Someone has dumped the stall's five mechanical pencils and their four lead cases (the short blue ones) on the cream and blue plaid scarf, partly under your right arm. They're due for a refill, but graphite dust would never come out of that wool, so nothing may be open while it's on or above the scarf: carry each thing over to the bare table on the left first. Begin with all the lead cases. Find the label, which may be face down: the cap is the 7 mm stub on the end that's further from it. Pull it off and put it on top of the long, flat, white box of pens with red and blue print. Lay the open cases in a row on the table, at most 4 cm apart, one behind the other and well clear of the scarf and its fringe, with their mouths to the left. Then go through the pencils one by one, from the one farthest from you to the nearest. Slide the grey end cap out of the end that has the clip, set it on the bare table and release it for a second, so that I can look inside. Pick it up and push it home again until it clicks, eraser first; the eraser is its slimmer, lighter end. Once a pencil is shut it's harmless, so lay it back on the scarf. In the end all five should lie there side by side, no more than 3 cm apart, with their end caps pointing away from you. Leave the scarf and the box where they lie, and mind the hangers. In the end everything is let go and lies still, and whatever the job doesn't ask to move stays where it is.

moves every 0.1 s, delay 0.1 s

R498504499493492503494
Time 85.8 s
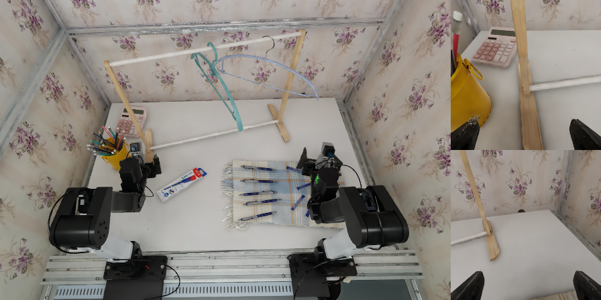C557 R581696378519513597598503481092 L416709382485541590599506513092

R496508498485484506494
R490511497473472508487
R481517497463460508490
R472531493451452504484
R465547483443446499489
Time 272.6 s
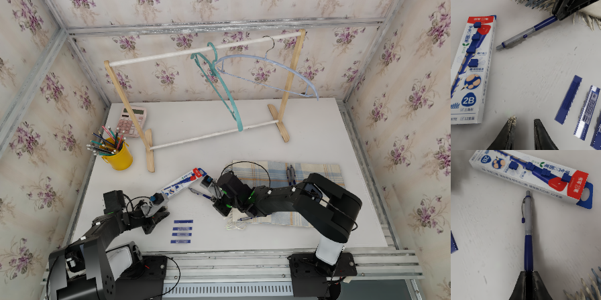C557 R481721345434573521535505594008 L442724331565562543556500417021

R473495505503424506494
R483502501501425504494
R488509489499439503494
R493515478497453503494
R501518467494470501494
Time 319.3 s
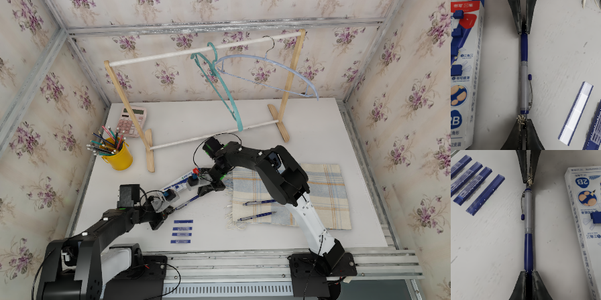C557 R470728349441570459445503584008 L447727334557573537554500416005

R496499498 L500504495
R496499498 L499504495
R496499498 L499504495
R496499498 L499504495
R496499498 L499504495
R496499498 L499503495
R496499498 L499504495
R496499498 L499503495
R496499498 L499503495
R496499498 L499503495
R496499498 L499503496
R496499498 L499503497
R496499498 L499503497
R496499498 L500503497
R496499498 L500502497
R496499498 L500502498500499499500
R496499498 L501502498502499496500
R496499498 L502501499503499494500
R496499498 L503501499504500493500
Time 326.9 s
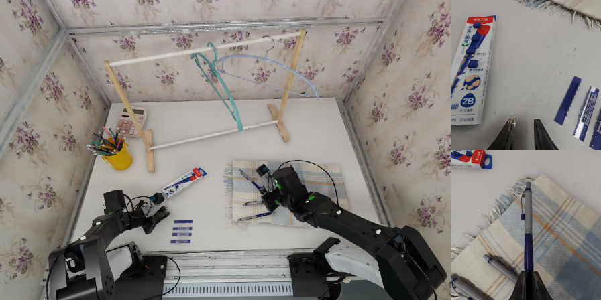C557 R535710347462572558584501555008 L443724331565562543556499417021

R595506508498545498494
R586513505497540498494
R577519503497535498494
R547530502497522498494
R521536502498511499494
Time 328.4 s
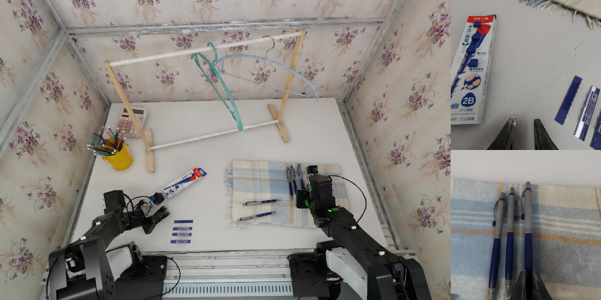C557 R568720350499573568600500501008 L443724331565562543556499417021

hold
hold
hold
hold
hold
hold
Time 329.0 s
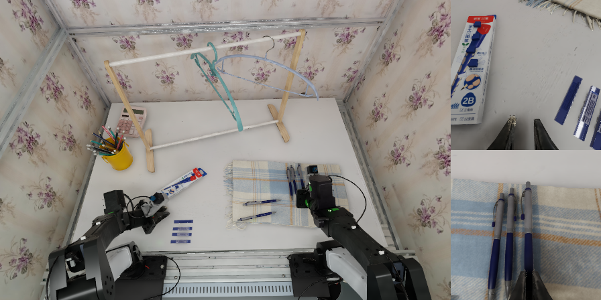C557 R569720350499573568600500501008 L443724331565562543556499417021

hold
R498507497
R497512495
R497517495
R496515498
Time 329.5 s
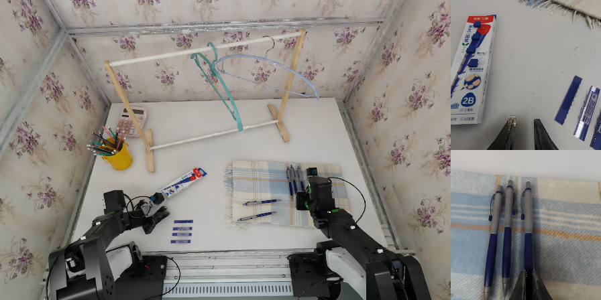C557 R569724348500575566600499501008 L443724331565562543556499417021

R496507502
R497505500
R498504497499501500514
R499503497498501500510
R499503497498501500507
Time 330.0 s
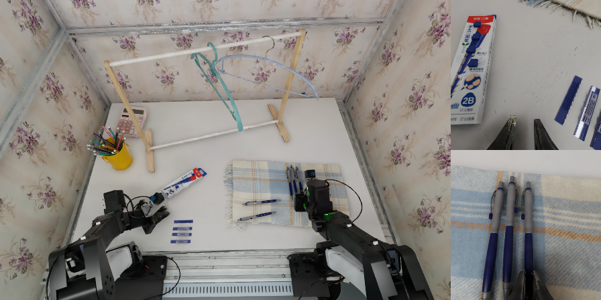C557 R568725349499572569600499502019 L443724331565562543556499417021

R500503497
R500503497
R501502497
R501502498
R501487496
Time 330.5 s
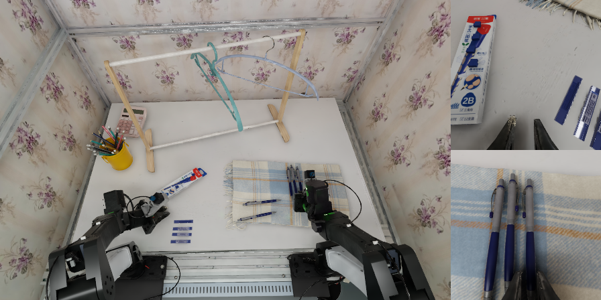C557 R568725349499573568600500501017 L443724331565563543556499417021

R501472493
R496460492501488500500
R492454493502476501500
R486468490501459500500
R478479486500445500500
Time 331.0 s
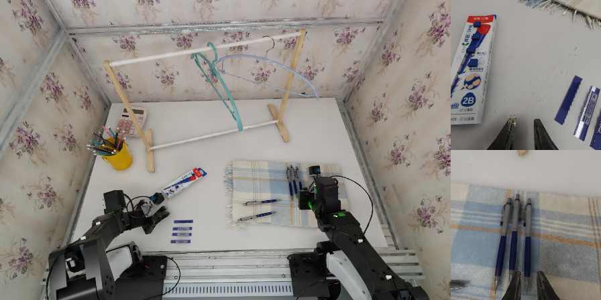C557 R569712348492570571599500511017 L443724331565563543556499417021

R466484486502433502500
R459482487505427504500
R452485489510423508500
R451489489513423510500
R451499488514425512510
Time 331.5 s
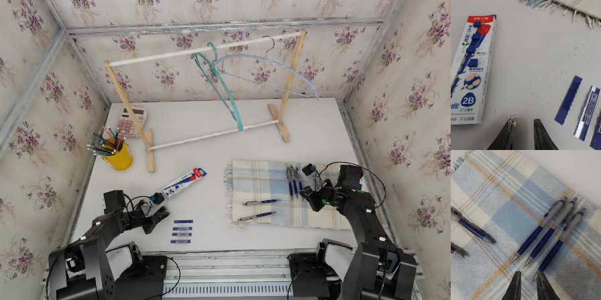C557 R561713344444574538564509577017 L443724331565563543556499417021

R453505488513429514510
R458505489512439514509
R465503488510450514500
R478495489509468512500
R486490491506482510500
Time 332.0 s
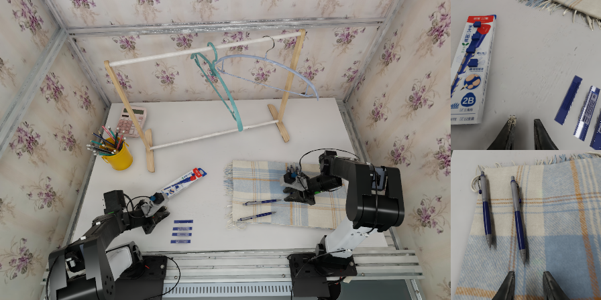C557 R548720343426567492494505600030 L443724331565563543556499417021

R492487492503492508500
R493487495500497507500
R493488497499499507500
R493488498499499507500
R494490498499500506500
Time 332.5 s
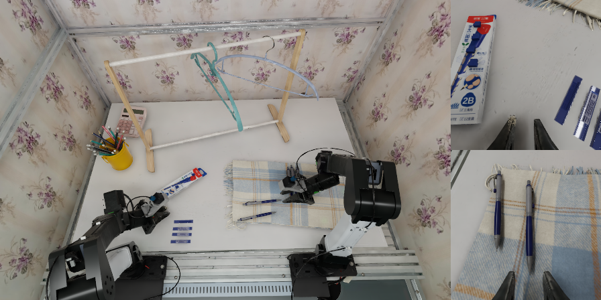C557 R547719341424564490488501599030 L443724331565563543556499417021

R496493498499500504500
R498496498
hold
hold
hold
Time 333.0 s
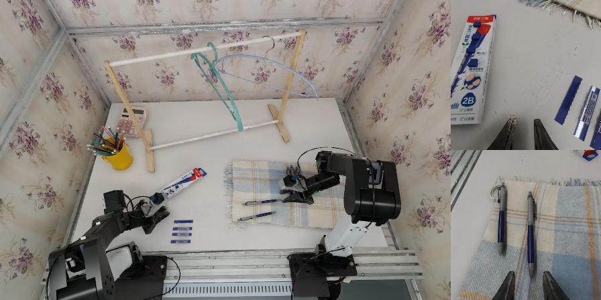C557 R546717341422561489487502599030 L443724331565563543556499417021

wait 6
R498503500
R495504500
R495505500
R494505499
R493506498
R493506497
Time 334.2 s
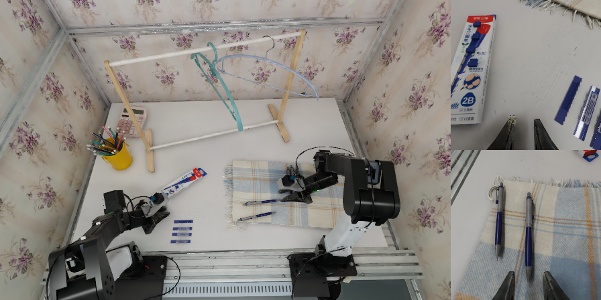C557 R545717341422562489486501599030 L443724331565563543556499417021

R493506497
R493506498
R493505498
R492505498
R492505499
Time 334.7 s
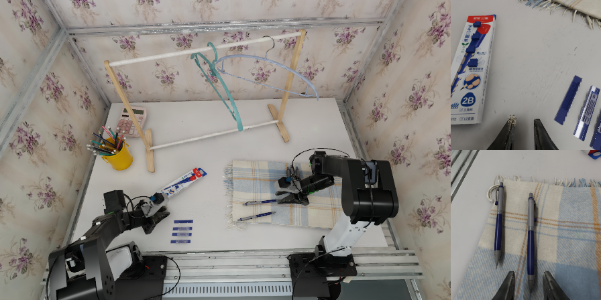C557 R542719340423562488486502599030 L443724331565563543556499417021

R493504499
R492504499
R492504499
R492503498
R492503499
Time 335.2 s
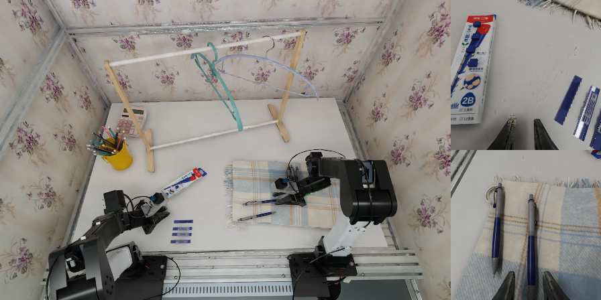C557 R540721340423563488486503599030 L443724331565563543556499417021

R492504499
R493503499
R496504500
R499505501
R500507500
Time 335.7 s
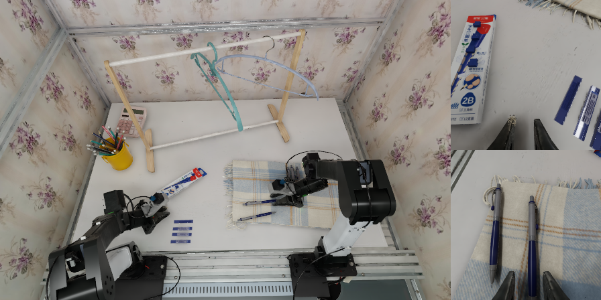C557 R538722340423563488486502599030 L443724331565563543556499417021

R501509499
R502511498
R503512498
R503512498
R504512498
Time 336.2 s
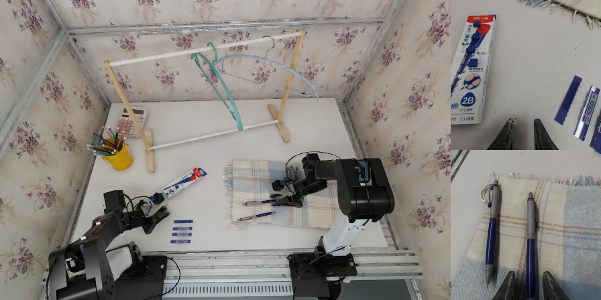C557 R538724340423563488487502599030 L443724331565563543556499417021

R504513498
R505514498
R506515498
R506517498
R500500500500500500500
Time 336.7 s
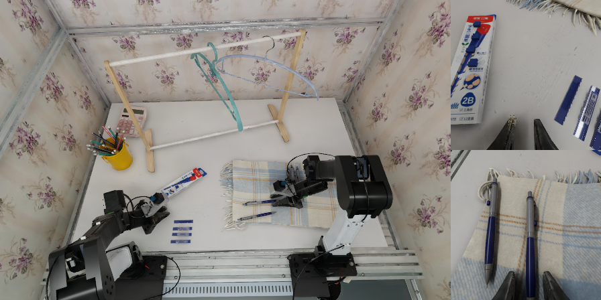C557 R539725340420559488487502599030 L443724331565563543556499417021

R500500500500500500500
hold
hold
hold
R501501500501500499471
